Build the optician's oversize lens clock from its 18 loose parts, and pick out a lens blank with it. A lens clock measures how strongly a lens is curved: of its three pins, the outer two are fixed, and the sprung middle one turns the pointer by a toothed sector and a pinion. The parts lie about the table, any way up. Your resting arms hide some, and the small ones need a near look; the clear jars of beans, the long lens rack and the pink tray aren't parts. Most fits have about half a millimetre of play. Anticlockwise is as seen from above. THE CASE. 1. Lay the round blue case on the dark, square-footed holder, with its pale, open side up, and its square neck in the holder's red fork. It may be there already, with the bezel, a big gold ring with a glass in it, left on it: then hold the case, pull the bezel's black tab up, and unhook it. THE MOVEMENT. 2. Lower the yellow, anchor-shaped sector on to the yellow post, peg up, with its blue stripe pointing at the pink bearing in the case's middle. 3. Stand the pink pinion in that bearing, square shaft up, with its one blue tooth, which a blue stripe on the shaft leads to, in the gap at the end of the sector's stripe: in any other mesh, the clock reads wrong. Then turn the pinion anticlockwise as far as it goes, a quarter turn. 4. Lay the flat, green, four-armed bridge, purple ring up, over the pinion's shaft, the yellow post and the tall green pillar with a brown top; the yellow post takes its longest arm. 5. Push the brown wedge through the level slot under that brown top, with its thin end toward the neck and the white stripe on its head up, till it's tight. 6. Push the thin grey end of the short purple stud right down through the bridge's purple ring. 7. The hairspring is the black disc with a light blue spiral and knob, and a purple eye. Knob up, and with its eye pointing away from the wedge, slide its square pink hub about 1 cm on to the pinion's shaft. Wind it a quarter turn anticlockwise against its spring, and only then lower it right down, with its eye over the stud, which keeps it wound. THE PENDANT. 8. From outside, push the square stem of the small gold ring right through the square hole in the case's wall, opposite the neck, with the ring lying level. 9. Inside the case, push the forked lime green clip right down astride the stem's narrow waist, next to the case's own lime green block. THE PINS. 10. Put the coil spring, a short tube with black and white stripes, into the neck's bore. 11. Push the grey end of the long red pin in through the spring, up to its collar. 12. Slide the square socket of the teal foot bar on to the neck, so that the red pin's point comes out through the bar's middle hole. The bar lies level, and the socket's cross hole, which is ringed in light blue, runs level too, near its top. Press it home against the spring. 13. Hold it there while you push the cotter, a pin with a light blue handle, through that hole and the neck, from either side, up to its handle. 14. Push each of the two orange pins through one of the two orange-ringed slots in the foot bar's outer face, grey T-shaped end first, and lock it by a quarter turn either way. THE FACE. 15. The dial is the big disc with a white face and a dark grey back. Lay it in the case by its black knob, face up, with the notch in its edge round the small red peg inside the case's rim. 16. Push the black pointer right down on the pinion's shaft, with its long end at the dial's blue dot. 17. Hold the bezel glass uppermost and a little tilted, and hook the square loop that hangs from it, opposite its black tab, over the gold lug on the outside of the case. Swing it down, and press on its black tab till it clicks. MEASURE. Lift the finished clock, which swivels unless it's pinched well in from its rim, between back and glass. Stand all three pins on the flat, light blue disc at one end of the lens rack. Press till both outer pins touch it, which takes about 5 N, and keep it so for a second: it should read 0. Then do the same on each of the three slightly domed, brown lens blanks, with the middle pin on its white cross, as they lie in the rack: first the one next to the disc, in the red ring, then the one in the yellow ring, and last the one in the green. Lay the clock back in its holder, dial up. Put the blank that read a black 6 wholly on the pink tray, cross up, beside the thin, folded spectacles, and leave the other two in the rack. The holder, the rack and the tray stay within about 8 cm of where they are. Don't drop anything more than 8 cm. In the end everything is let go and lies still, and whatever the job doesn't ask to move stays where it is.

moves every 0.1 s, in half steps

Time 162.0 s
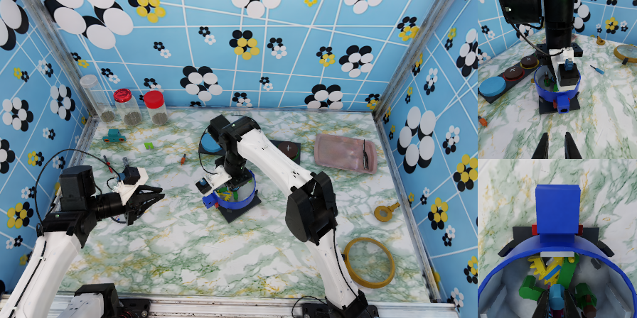C557 R490699356486599493441497581013 L449669335584534543546499411015

R502502500500500500506
hold
R500496496
R498496498
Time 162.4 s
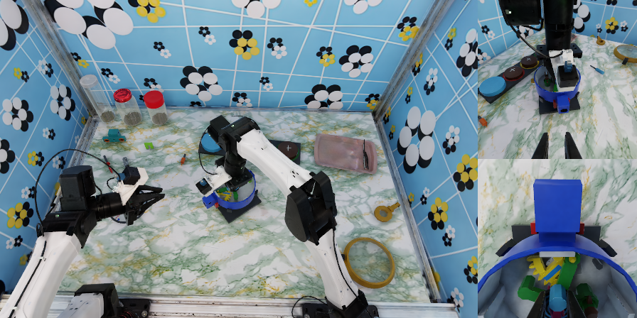C557 R491700356488599494441498581019 L449669335584534543546499411015

R498496498
R498496498
R500496498
hold
R500496498
R498496498
R498496498
R498496498
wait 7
R502474502502500504500
R506452504504498506500
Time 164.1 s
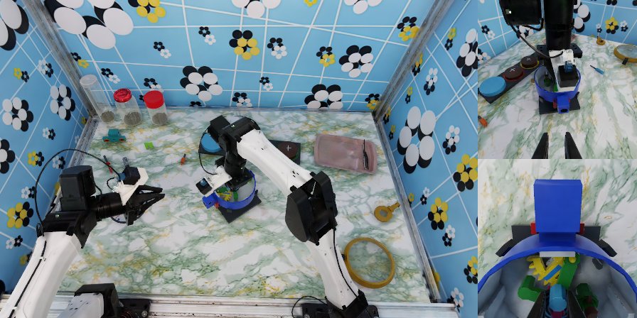C557 R490699356487599494441497581019 L449669335584534543546499411015

R508426503507498508500
R512404505511498509500
R533410514510518505508
R554424520508536501508
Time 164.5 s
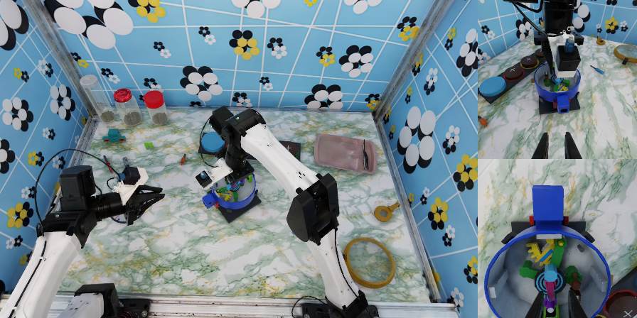C557 R491690358483599498444492582024 L449669335584534543546499411015

R581454532506564494512
R596478545503586490507
R608498548503602486509
R608508550505608484505
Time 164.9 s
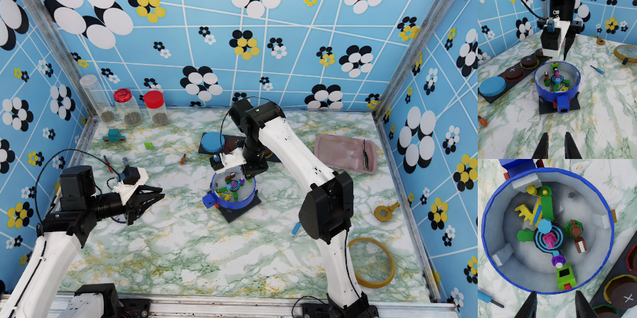C557 R505690363488599501479497598036 L449669335584534543546499411015

R608508550511612483507
R606502548515614485500
R610498544519614487506
R611496542521614486500
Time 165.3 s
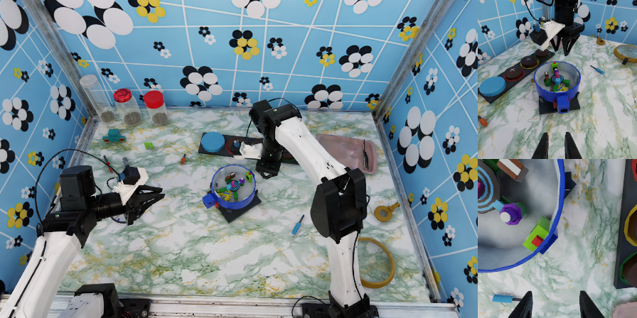C557 R521695368498600504532497595043 L449669335584534543546499411015

R615496537523614486506
R615498535525614486500
R614500527527614486506
R616498523529614486500
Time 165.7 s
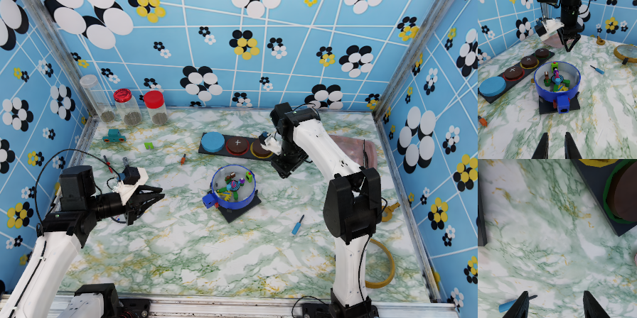C557 R538699370508599506576489564050 L449669335584534543546499411015

R616496517533614485506
R617494515535614483500
R619494509537614483505
R619494505539614481500
